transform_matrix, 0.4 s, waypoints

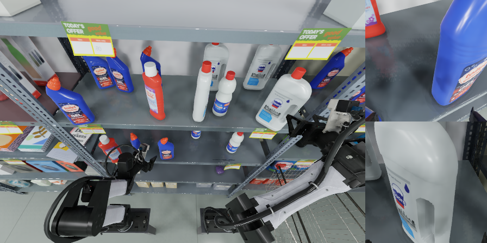R 247 -416 534, 98 4 -19, 3 -100 -7, 91. L 307 158 134, 79 -41 -45, -46 -89 0, 74. Camera -70 -11 898, 63 -2 -78, 0 -100 2
right matrix: 0.197 0.029 0.980 0.247 -0.062 -0.997 0.042 -0.416 0.978 -0.069 -0.195 0.534; gripper: 0.091
left matrix: 0.399 -0.461 0.792 0.307 -0.206 -0.887 -0.413 0.158 0.893 0.002 -0.449 0.134; gripper: 0.074

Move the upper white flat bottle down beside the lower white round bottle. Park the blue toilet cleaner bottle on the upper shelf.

right matrix: 0.115 0.167 0.979 0.244 -0.004 -0.986 0.168 -0.432 0.993 -0.024 -0.113 0.541
left matrix: 0.277 -0.702 0.656 0.291 -0.218 -0.711 -0.669 0.129 0.936 0.042 -0.350 0.139; gripper: 0.075
